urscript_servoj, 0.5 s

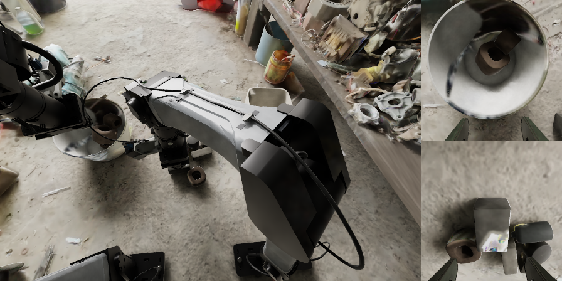R joints 42 111 90 -69 0 -55, 271 52 97, -1 -1 -100, 99 11 -1, 66. L joints 16 84 79 -62 0 0, 321 279 200, 36 10 -93, 27 -96 0, 53. Camera 60 -10 557, 48 -8 -87, -8 -100 4
servoj([0.7318, 1.9387, 1.5701, -1.2102, 0.0004, -0.9519]) # right
rq_move(73) # right
servoj([0.2767, 1.4683, 1.3711, -1.0894, 0.0002, 0.0007]) # left
rq_move(107) # left

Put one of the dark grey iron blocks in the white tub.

servoj([0.7300, 1.9785, 1.4209, -1.0178, -0.0016, -0.9723]) # right
rq_move(72) # right
servoj([0.2767, 1.4702, 1.3711, -1.0894, 0.0002, 0.0007]) # left
